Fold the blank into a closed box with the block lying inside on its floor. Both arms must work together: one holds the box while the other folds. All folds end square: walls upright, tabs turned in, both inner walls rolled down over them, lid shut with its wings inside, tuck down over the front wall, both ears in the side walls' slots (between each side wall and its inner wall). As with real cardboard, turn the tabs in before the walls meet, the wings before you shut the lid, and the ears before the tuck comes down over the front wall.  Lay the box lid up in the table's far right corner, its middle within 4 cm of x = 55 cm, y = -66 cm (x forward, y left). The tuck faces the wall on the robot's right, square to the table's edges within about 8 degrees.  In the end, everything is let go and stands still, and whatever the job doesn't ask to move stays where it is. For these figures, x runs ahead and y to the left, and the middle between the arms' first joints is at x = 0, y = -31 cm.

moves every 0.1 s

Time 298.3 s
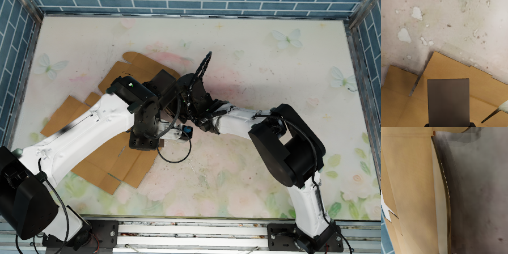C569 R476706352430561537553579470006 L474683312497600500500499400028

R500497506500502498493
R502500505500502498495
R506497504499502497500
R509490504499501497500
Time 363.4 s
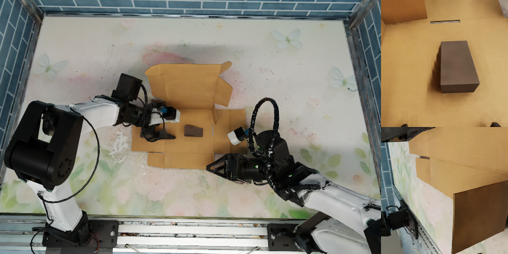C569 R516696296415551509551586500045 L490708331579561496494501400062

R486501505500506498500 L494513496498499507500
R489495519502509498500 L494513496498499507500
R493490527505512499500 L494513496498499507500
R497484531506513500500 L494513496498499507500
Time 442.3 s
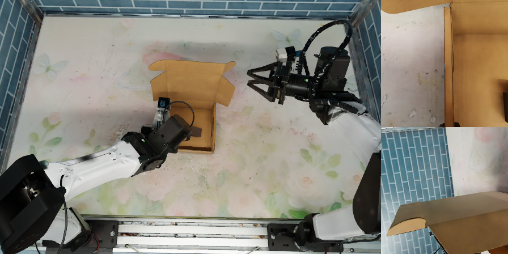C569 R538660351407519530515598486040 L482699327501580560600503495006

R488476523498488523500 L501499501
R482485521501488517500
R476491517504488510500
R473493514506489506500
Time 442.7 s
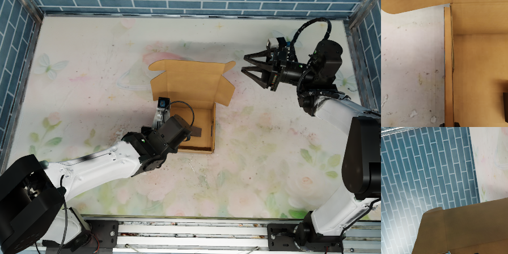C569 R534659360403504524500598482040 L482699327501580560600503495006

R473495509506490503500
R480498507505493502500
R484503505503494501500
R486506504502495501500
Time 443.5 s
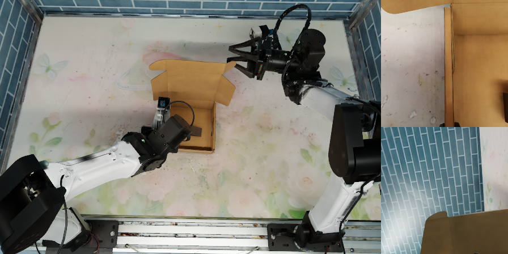C569 R525657365401501516499599487040 L482699327501580561600503495006

R488510502500496500500
R490510502500497500500
R492509501
R495508500
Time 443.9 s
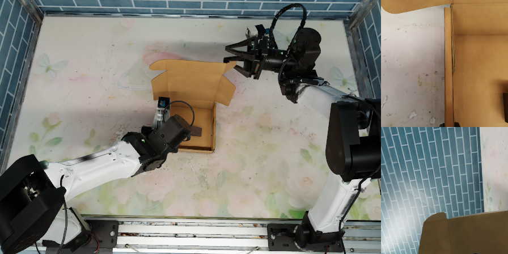C569 R523657365401501514499599487040 L482699327501580561600503495006

R496508501
R496508501
R497507500
R498503499
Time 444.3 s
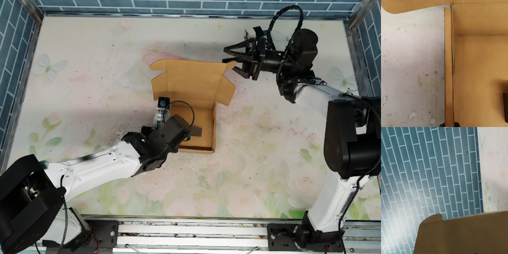C569 R523660365401502514499599485040 L482699327501580561600503495006

hold
R500498499
hold
hold
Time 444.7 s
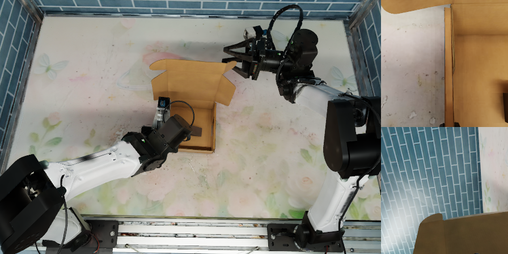C569 R523659365401501514499599487040 L482699327501580561600503495006

hold
hold
R503499495
R506499490
R510499484500501500500
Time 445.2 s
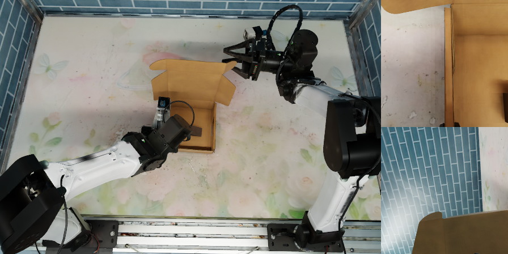C569 R523660364401501512499599486040 L482699327501580561600503495006

R512498481
R511492483501502500500
R511486489504505500500
R512486491504508500500
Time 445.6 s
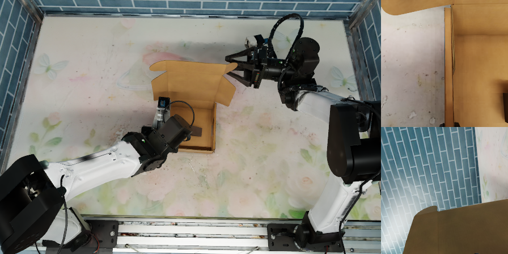C569 R524662360401502513500599484040 L482699327501580561600503495006

R510488491503509500500
R509490492503510500500
R508490493503509500500
R507491493503509500500
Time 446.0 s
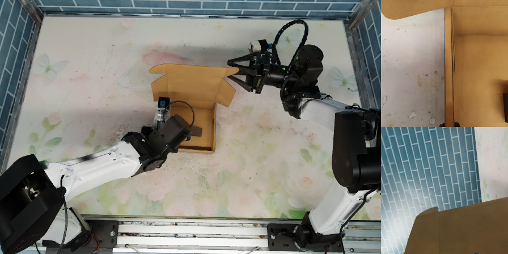C569 R525661357402502518499599484040 L482699327501580561600503495006

R506491492503509500500
R506491494503508500500
R506491497503506500500
R505492499503505500500
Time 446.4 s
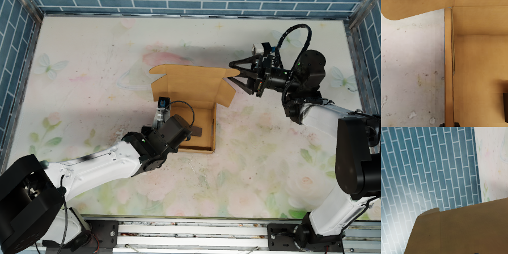C569 R526661355403502523499599485040 L482699327501580561600503495006

R505493499502504500500
R505493499502504500500
R505493499502504500500
R504494499502503500500
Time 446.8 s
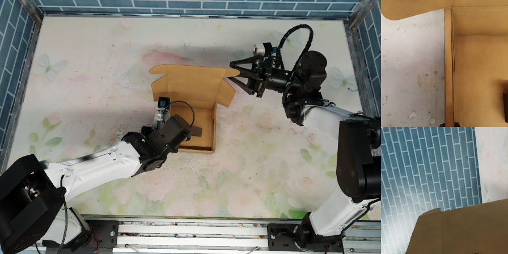C569 R526660355403502524498599486040 L482699327501580561600503495006

R502496500
hold
hold
hold
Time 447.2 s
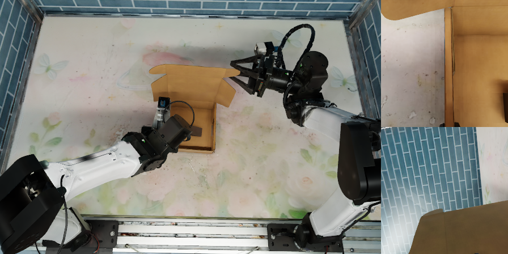C569 R526659355403502526498599487040 L482699327501580561600503495006

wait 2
R501500501501504500500
R501498503503508500500
R500496503505514500500
R500492503508519500500
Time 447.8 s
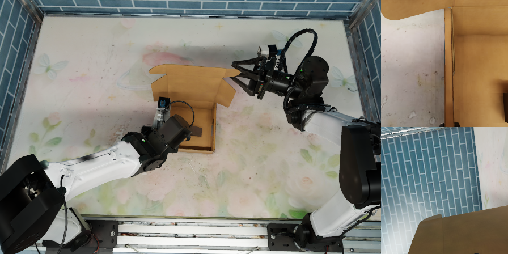C569 R528660355405502532498599487040 L482699327501580561600503495006

R498492502508522500500
R496493502507524500500
R495495502505525500500
R496497502504526500500
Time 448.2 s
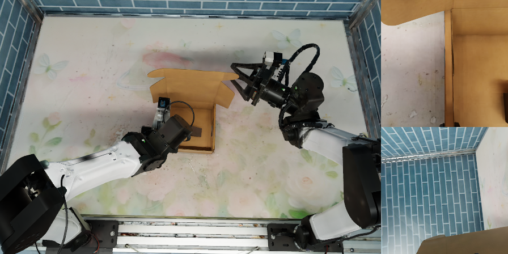C569 R527658353416501555497600494040 L482699327500580560600503495006

R498498502503526501500
R501500503502527501500 L501498501
R502501502501527501500 L501498502
R503503501500527501500 L502497502
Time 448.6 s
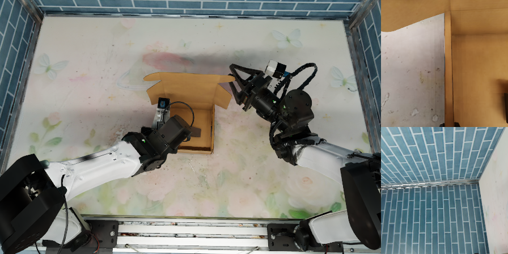C569 R526657352433498575495600498040 L481700327500580560600504495006

R503504500499527500500 L502497502
R503506500499527500500 L502497502
R503508500498527500500 L502497502
R503510499497527500500 L502497502
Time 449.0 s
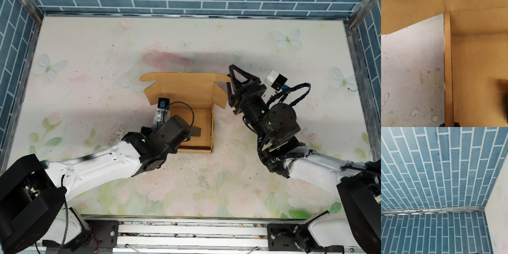C569 R526656351454495589493600502040 L481700327500580560600504495006

R501512498497524499500 L502498502
R499513497497521498500 L502498502
R495514498496515498500 L502498502
R490516499496509497500 L501498501
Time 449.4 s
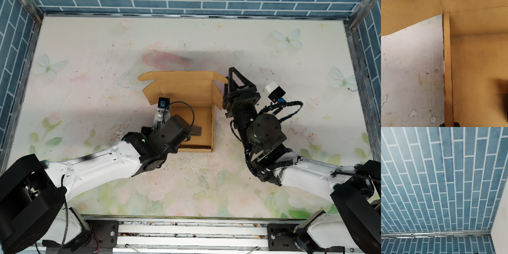C569 R526655349473494596491600504040 L482699327501580560600503495006

R498514500496504496500
R506512500496501496500
R509509499497497494500
R510507497498494492500
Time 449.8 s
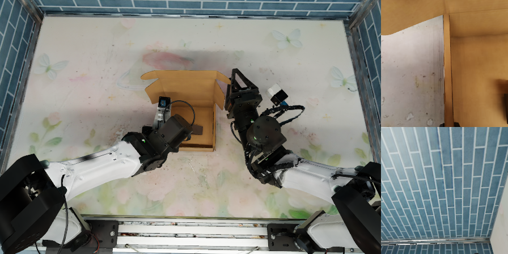C569 R529655349476495597493600504040 L483699328502579561600501495006

R503503496502489487506 L498501498
R494499494505484483506 L496502497
R489499493507480480505 L496502496
R489500493508478479500 L495502496
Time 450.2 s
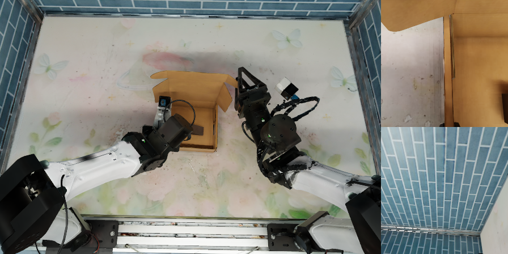C569 R532653348466493594506599510046 L483698328503579562600501495006

R489500492509477478500 L496502497498500502508
R488501491509476478500 L496503497498500502508
R488501490509476478500 L496503497499500502518
R489501490509475478500 L497504497499500502513
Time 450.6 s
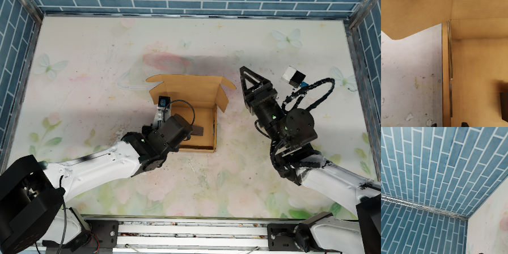C569 R533651348450492586522595521047 L483698328503579561600501495022

R490501490509475478506 L495493496499500502511
R490498491509475478506 L492482494
R490493492510475479505 L492467495500500501507
R490491492511475480500 L493458497500500500505
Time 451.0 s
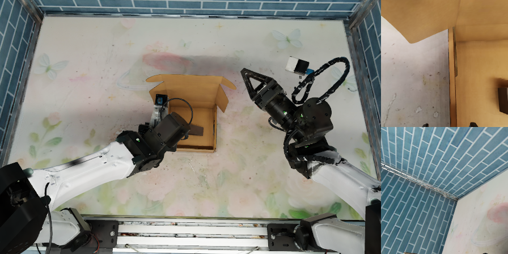C569 R534650347434497575536587534053 L481691327503579562600500495032

R492493492511475480500 L497465501498501494500
R492496491510475479500 L501477502495503488500
R493496491509475479500 L497488503492504483500
R493497491509475479500 L496490505491505479500
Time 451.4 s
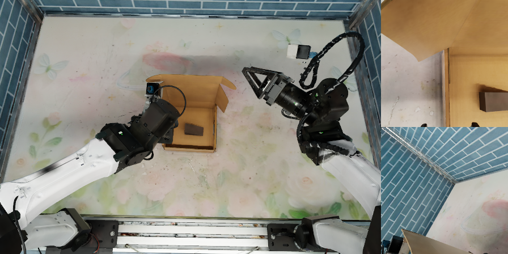C569 R535646347421504561544573552053 L481681328513579560599487495033

R493500490508476480505 L495488505492507476505
R493503490508476480505 L496488504493509474505
R493507490506477480505 L496490503493510473500
R493509491505477480500 L498490503494511473500
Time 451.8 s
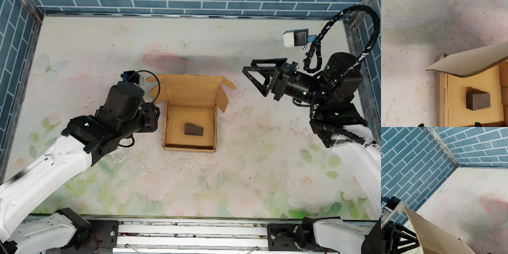C569 R535642346414513549546558567058 L476676331531577555594466496037

R490510490504477480500 L499488504494511472500
R488509489504477481500 L500487504495511471500
R484510489503478481505 L500485505496511470505
R481511488503478481505 L501484505496512470505
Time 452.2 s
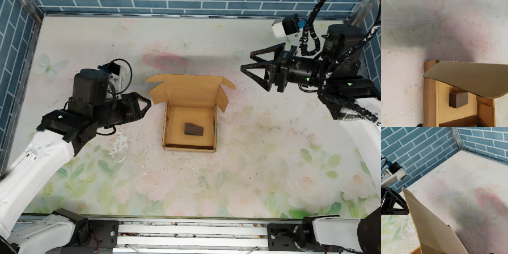C569 R532639348411529534543537582063 L470671335554569549580440497041

R477512487502478481506 L502483507497512470500
R477512487502478481500 L503483509497512470500
R479513489502480480500 L504483514497512470500
R481514489502481480500 L504479518497511469500
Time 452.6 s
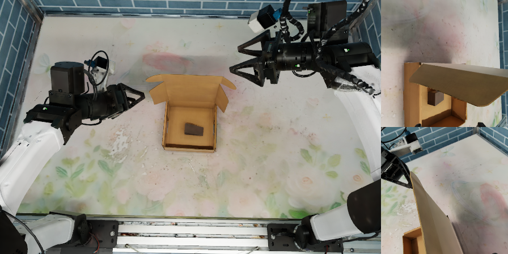C569 R525637348412543520531520593067 L468668338573555541561421498042

R475518491501483481500 L505473524498510468500
R469522493500484482500 L506468527499509468500
R465526494499486483500 L508469531499509468500
R465529495499488485500 L509471534499509468500
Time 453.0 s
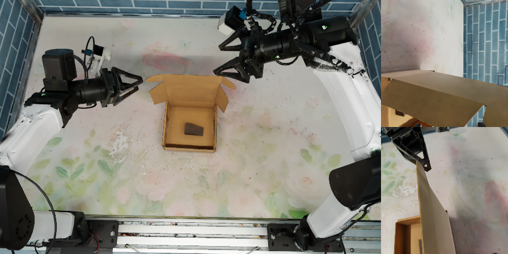C569 R515640348418556511518508598067 L469663347587535536536407502042

R474529496498491487500 L509467531499508470500
R482527498497494490500 L508463524500508473500
R488523500497495492500 L506459517502507477500
R492518499496497495500 L503467510503506484500
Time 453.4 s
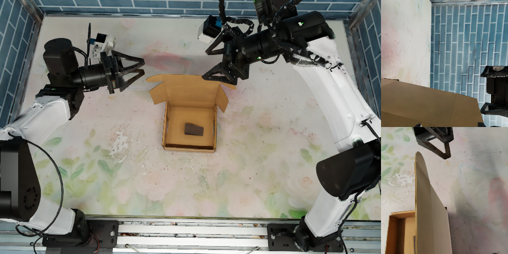C569 R510645348423563508513504599067 L472657354593516532515401505042

R491515497495497496495 L501484508503505488500
R490513496495497496495 L499497507502505491500
R489513496495497497500 L498506507501504492500
R489514495494497497500 L498510505500503494500
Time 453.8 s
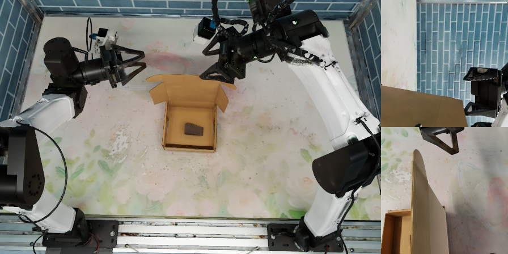C569 R508646349425566507511501599063 L473654358595505530504400505042

R490514495494497497500 L497509503501503495500
R490514496494497497500 L497511502501503495500
R490513496494497497500 L497514502500503496500
R491513495494497497500 L496516501499502496500
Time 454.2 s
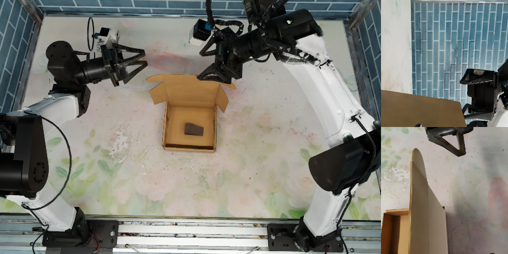C569 R506647349426567507509500600063 L473655360596501528500400504042

R492512494494498498500 L496513499500502497500
R494511494494498499500 L496510498
R495511494493499499500 L496509497
R495511494493499499500 L496510497
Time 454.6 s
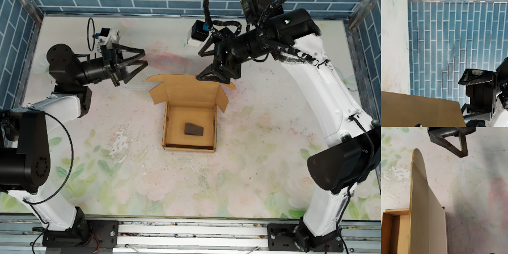C569 R506648349427568506508500600063 L473655360596499528498400503042

R495511495493499499500 L496511498
R495510495494499499500 L496512498
R496507496495499500500 L497511498
R498501497497500501500 L498507498
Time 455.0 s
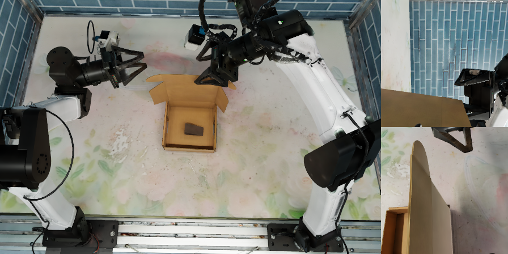C569 R505651348428569502507504600063 L472657359596499527497400505042

R499496498 L500502499
R499495499
R499495499
R499496499
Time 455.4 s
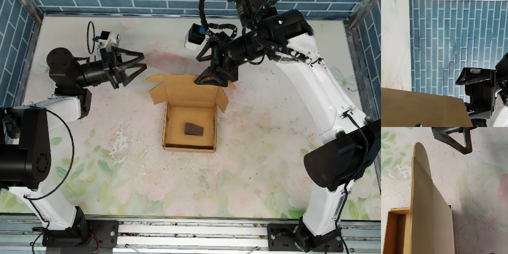C569 R505651348427569502508505600063 L472658359596499527497400504042

R499498499
hold
hold
R499498500503499500483
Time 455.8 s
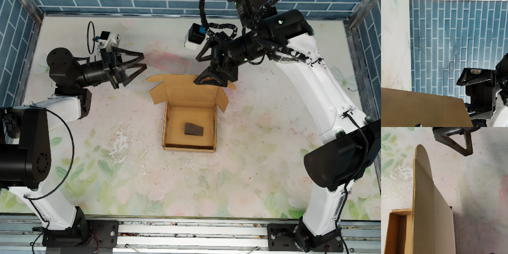C569 R505651348427568502508506600059 L472658359596499527497400504042

R498498500506499500483
R498498499509499499476
R498498497511499499484
R499494496513499499476 L507498496502499500500
